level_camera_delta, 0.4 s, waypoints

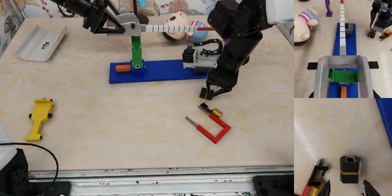R 186 430 391, -16 99 7, 37 -1 93, 46. L -78 299 507, 81 58 10, 14 -3 -99, 56. Camera 481, 0 77 63, 100 1 0

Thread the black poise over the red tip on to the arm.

R500500500500500500499 L509499494505506491485
